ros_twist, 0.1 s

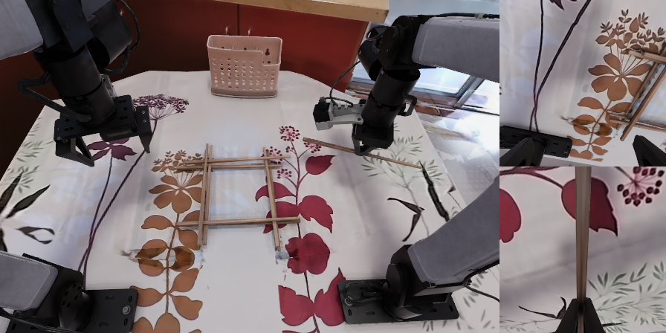R 278 -261 95, -2 -1 -100, 94 -34 -1, 6. L 227 205 163, -1 0 -100, 28 -96 -1, 91. Camera -80 -2 545, 58 -4 -82, -4 -100 2

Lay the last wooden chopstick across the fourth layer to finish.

right_twist: {linear: {x: -0.028, y: 0.118, z: -0.003}, angular: {x: -0.01, y: 0.01, z: -0.69}}
right_gripper: {position: 0.000}
left_twist: {linear: {x: 0.000, y: 0.000, z: 0.000}, angular: {x: 0.00, y: 0.00, z: 0.00}}
left_gripper: {position: 0.092}
